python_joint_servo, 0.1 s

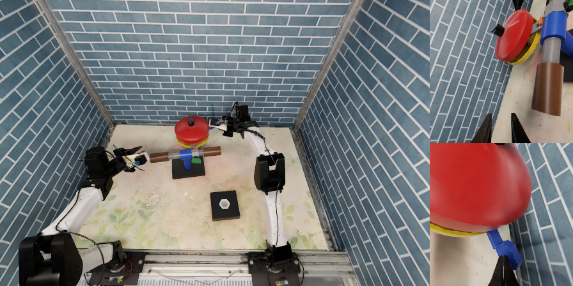R joints 12 140 127 -28 -37 -70, 600 -82 152, 47 71 -52, 81 -11 58, 0. L joints 6 70 42 9 35 71, 381 249 231, 83 -49 -28, -46 -31 -83, 20. Camera -108 -59 899, 63 -1 -78, 0 -100 2
right.servo_j([0.202, 2.450, 2.221, -0.481, -0.649, -1.225])
right.gripper.move(0.000)
left.servo_j([0.113, 1.217, 0.729, 0.152, 0.614, 1.239])
left.gripper.move(0.020)

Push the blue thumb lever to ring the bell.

right.servo_j([0.197, 2.515, 2.333, -0.482, -0.627, -1.216])
